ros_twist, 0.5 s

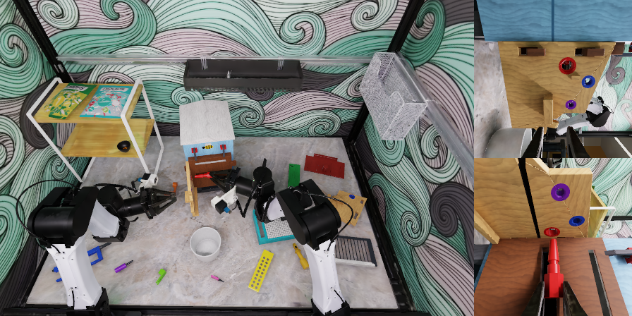R 419 22 150, 37 93 0, -1 0 100, 18. L 343 151 134, 28 -96 1, -1 1 100, 24. Camera -124 -68 885, 65 1 -76, 1 -100 0

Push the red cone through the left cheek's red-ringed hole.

right_twist: {linear: {x: -0.004, y: 0.022, z: -0.001}, angular: {x: 0.00, y: 0.00, z: 0.00}}
right_gripper: {position: 0.000}
left_twist: {linear: {x: 0.000, y: 0.000, z: 0.000}, angular: {x: 0.00, y: 0.00, z: 0.00}}
left_gripper: {position: 0.024}
